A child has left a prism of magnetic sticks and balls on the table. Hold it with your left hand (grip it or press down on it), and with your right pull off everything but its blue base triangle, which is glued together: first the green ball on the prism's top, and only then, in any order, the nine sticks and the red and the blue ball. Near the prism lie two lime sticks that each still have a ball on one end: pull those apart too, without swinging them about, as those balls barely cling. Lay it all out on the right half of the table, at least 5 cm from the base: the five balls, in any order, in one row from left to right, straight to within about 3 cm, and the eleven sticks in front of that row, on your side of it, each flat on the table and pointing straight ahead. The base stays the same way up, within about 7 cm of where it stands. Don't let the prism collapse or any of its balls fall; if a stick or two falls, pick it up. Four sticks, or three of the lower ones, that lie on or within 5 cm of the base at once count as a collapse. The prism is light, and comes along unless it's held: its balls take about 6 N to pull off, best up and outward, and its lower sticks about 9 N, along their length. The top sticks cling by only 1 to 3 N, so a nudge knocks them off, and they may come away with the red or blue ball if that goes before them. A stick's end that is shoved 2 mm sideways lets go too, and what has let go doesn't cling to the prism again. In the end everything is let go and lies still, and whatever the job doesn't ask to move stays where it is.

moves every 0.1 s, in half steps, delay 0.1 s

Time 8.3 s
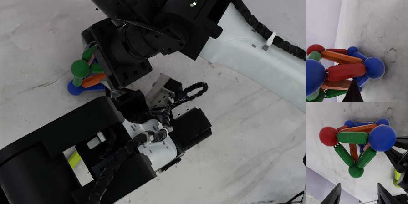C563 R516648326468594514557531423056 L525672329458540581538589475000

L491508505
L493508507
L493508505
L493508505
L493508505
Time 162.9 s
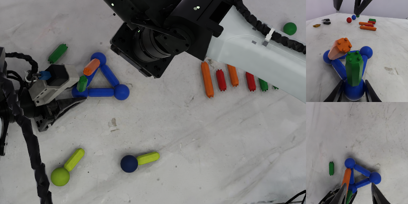C563 R531657339488594531585526455038 L514678326587524542544498410033

R462500462467512508500 L486502517502490504490
R458498465469510509500 L486502517502490504490
R461500468473508507500 L486500517502490504490
R473502467477504504500 L486500517502490504490
R483508470482502502500 L486502517502490504490
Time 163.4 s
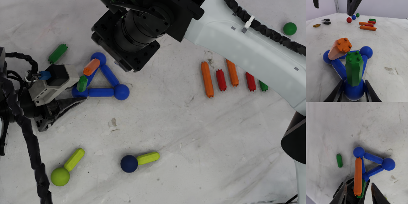C563 R523656338484597519579524444038 L514678326587524542544498410033

R485512474486500500500 L486502517502490504490
R484516480488500501500 L486502517502490504490
R480516482490498503500 L486502517502490504490
R480516482492498503500 L486502517502490504490
R480512484492498503500 L486502517502490504490
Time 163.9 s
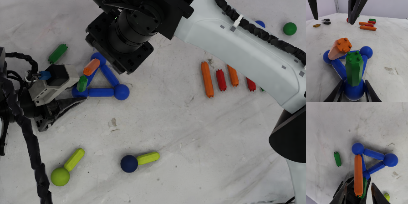C563 R521658336484598514578521441038 L514678326587524542544498410033

R481508486494498503500 L486502517502490504490
R483506486496496504500 L486500517502490504490
R488502485496496502500 L486502517502490504490
R487500487496496502500 L486502517502490504490
R490500485496496502500 L486500517502490504490
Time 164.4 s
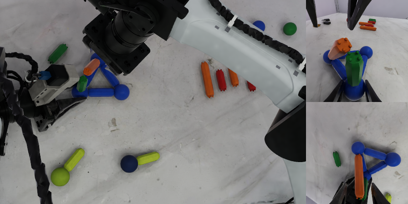C563 R520659336484598513577521440038 L514678326587524542544498410033

R489500487496496502500 L486502517502490504490
R493502487 L486500517502490504490
R497502492 L486502517502490504490
R498500496 L486502517502490504490
R500500498 L486500517502490504490
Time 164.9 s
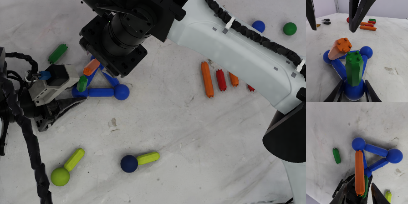C563 R519659334483598511578521440038 L514678326587524542544498410033

L486502517502490504490
L486502517502490504490
L486500517502490504490
R500512502 L486500517502490504490
R498524504 L486502517502490504490
R496532504 L486502517502490504490
R493536505 L486500517502490504490
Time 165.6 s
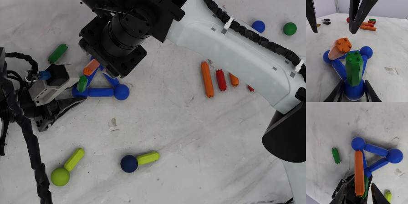C563 R519661334483598511578520440038 L514678326587524542544498410033

R493530505 L486502517502490504490
R493526507 L486502517502490504490
R493524505 L486500517502490504490
R493524507 L486502517502490504490
R495528506 L486502517502490504490
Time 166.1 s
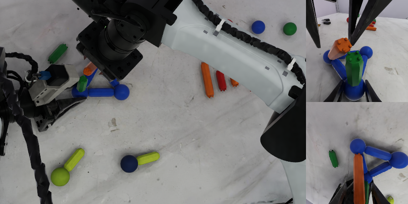C563 R518664335483598511578520440038 L514678326587524542544498410033

R495528506 L486500517502490504490
R496522504 L486502517502490504490
R496516504 L486500517502490504490
R498510504 L486502517502490504490
R500510502 L486502517502490504490
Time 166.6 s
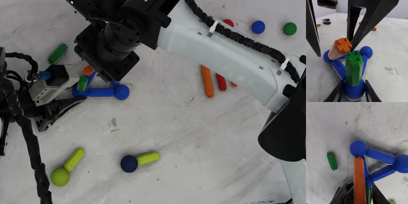C563 R517667335483598511578520440038 L514678326587524542544498410033

R500510502 L486502517502490504490
R500508502 L486500517502490504490
R500504502 L486500517502490504490
L486502517502490504490
L486502517502490504490
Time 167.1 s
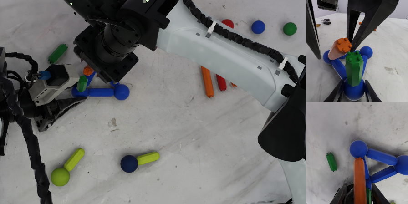C563 R517668335482598511578521440038 L514678326587524542544498410033

L486500517502490504490
L486500517502490504490
L486502517502490504490
R502498502500498500462 L486500517502490504490
R502500500500498500462 L486502517502490504490
R502500500500498500484 L486500517502490504490
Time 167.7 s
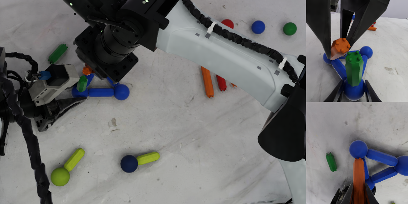C563 R517668335482598511578521441017 L514678326587524542544498410033

R502498500500500500484 L486500517502490504490
R502500500500500500484 L486500517502490504490
R506498499 L486502517502490504490
R510498497 L486502517502490504490
R517496496 L486500517502490504490
R521496492 L486502517502490504490
R527494489 L486500517502490504490
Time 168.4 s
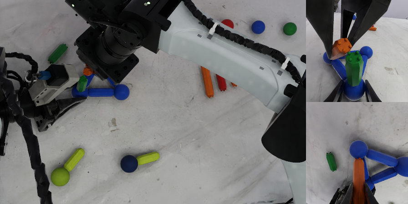C563 R517669335481597512578522442017 L514678326587524542544498410033

R532492487 L486500517502490504490
R534490486 L486502517502490504490
R538490482496502496490 L486502517502490504490
R552476482495502493490 L486502517502490504490
R566462481495502491490 L486502517502490504490
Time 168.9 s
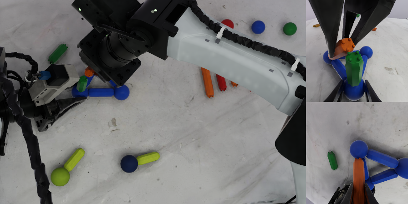C563 R517669335477596514578527443017 L514678326587524542544498410033

R582452489504494482490 L486500517502490504490
R595444496515486473490 L484500518500488504490
R603442515528482467490 L481502524502486504490
R582442541539476474490 L481502522502486504490
R569452552545472477490 L481500522502488504490
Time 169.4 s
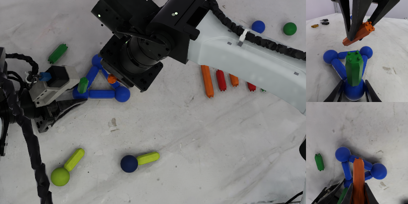C563 R530666333487598516585520451017 L515678325588524541543498410033

R562460559547470479490 L483500522502488504490
R560462561550468481490 L483502522502488504490
R556458562552468484490 L484502520502488504490
R554456556554468486490 L484500520502488504490
R550456554554468488490 L484500520502488504490
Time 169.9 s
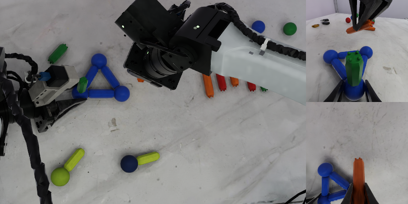C563 R544667338497594533596512473017 L514678326588524541543498410033

R549458548554468488490 L484500520502488504490
R547460545556468488490 L484502520502488504490
R546460541558468488490 L484502520502488504490
R544460539558468488490 L484500520502488504490
R544458537553474494490 L484500520502488504490
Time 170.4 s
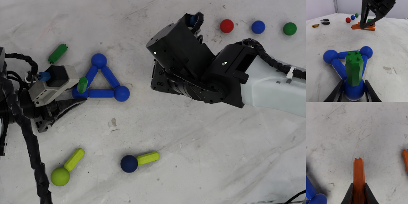C563 R557671339499585552600502499017 L514678326588524541543498410033

R542456537549478497490 L484500520502488504490
R542458535538488504490 L484500520502488504490
R541462533531494507490 L484502520502488504490
R535470530525500511490 L484502520502488504490
R534478524521502510490 L484500520502488504490
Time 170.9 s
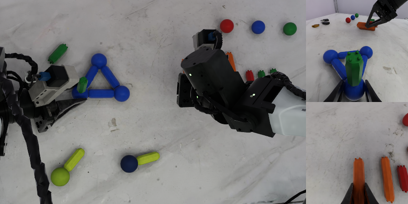C563 R570673339497577563599494512017 L514678326588524541543498410033

R522488522517502512490 L484500520502488504490
R514492522517500512490 L484500520502488504490
R498482522515500514490 L484502520502488504490
R487484523515500514490 L483500522502488504490
R481484524514500516490 L484500520502488504490
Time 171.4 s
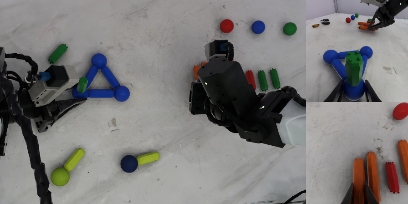C563 R577678339498576565599492512017 L514678326588524541543498410033

R483490522513502513490 L484502520502488504490
R486496519509502511490 L484500520502488504490
R486498519509502511490 L486500521502488504490
R486498519509502511490 L486500521502488504490
R488500517509502509490 L484500520502488504490
